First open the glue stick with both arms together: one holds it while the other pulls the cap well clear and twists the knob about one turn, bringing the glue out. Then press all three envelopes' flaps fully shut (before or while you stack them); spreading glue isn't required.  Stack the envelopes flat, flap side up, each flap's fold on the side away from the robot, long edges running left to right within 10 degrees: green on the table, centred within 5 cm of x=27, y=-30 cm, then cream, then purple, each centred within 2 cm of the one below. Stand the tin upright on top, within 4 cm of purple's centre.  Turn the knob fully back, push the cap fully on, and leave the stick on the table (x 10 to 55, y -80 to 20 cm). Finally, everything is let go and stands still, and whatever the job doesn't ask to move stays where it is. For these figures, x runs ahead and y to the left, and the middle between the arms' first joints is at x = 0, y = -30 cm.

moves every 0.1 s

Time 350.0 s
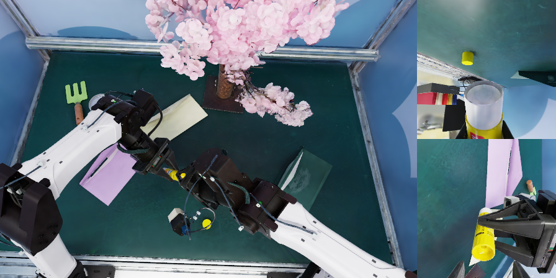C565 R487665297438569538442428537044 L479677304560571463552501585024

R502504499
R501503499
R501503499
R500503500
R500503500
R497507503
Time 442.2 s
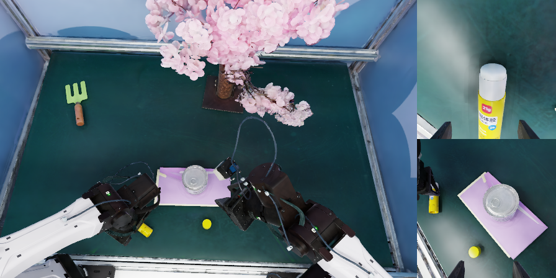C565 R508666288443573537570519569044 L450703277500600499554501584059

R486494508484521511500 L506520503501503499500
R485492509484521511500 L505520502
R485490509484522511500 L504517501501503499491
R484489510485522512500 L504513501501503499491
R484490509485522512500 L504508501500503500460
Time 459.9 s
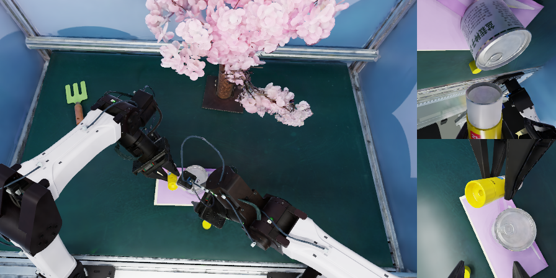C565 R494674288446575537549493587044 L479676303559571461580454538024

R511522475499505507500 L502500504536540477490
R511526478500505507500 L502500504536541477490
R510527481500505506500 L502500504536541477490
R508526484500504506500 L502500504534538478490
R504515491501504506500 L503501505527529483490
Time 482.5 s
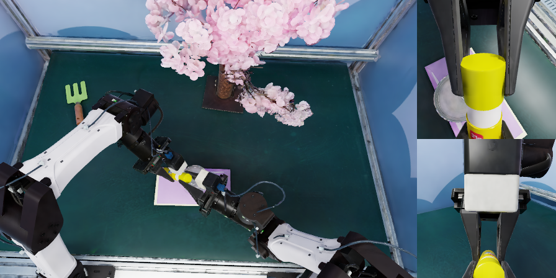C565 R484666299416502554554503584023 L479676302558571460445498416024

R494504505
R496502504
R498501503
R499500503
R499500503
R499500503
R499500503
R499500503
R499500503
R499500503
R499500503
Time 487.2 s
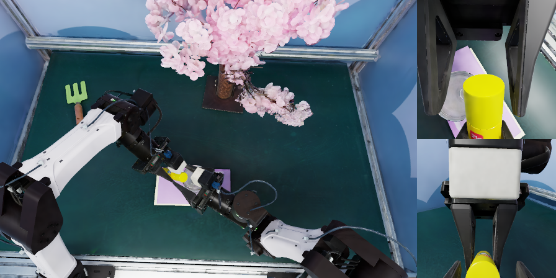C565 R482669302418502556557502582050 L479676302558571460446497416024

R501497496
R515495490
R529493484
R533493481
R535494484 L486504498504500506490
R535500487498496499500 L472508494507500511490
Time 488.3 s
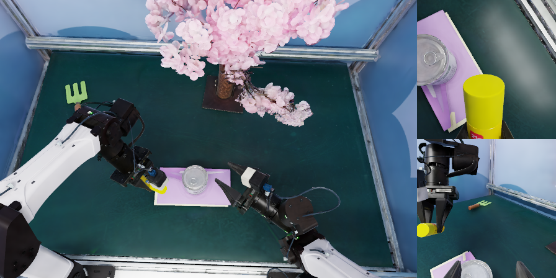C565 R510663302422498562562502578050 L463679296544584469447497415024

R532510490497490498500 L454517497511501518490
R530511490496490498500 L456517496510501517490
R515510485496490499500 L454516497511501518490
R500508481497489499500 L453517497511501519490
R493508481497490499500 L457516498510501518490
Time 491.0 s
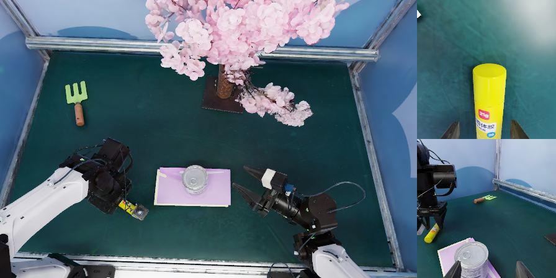C565 R519665300417501556556504583050 L438703293501600499446499416045

L495470499499499503500
L494475496498499503500
L494479496498499503500
L494482496499499503500
L495483498499499503500
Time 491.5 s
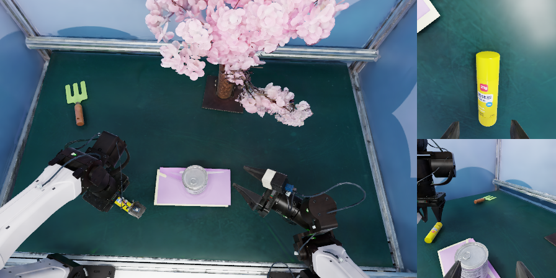C565 R519665299417500556556504583050 L437695292500600498446498416045

L496485499
L496486500
L496487500
L496486501
L496488502
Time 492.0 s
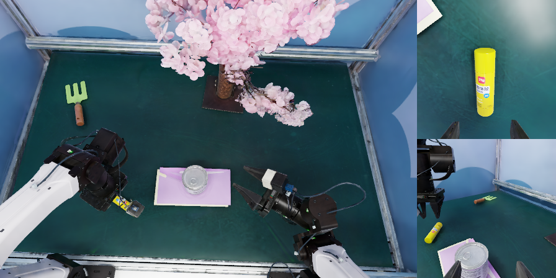C565 R519665299417500556556504583050 L437691292499600497446497416045

L497491502
L496494501
L497495501
L497495502
L497495503
L497495503
L497495503
L497495503
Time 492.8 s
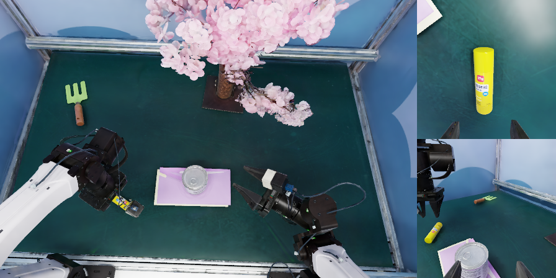C565 R519665299417500556556504583050 L437690292499600496446496416045

L497495503
L498495502
L498497501
L499499500
hold
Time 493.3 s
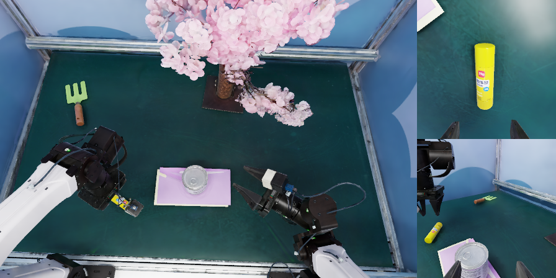C565 R519665299417500556556504583050 L436689292498600498446497416045

hold
hold
hold
hold
hold
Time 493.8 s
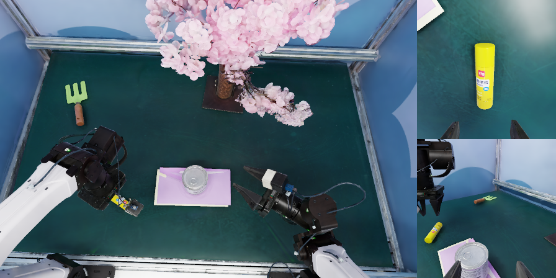C565 R519665299417500556556504583050 L436689292498600498447497415045

hold
hold
hold
hold
hold
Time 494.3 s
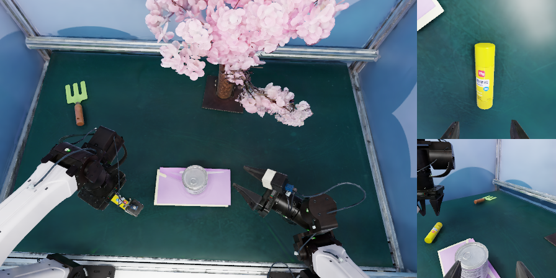C565 R519665299417500556556504583050 L436689292498600498447497415045

done
